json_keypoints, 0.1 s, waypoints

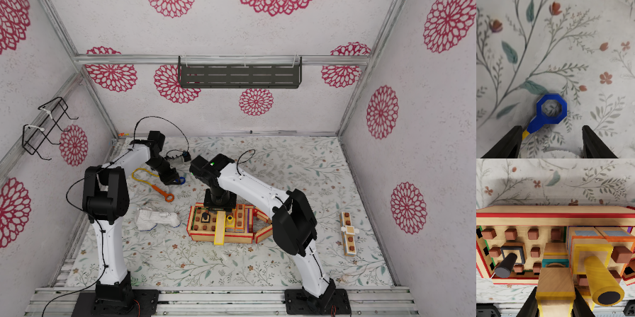R 258 2 129, -1 2 -100, -6 -100 -2, 31. L 463 213 42, 15 -31 -94, -90 -44 0, 61. Camera -130 -65 890, 63 1 -77, 0 -100 -1
{"right": {"points": [259.4, -0.4, 249.3, 259.5, 27.1, 129.8, 256.7, -23.8, 128.9]}, "left": {"points": [445.2, 249.7, 155.1, 426.6, 195.0, 42.5, 499.2, 230.2, 42.3]}}

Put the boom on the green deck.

{"right": {"points": [259.6, -4.4, 234.2, 258.7, 6.9, 114.3, 257.4, -13.1, 114.2]}, "left": {"points": [445.6, 249.0, 155.4, 426.3, 194.3, 42.8, 499.3, 230.0, 42.2]}}
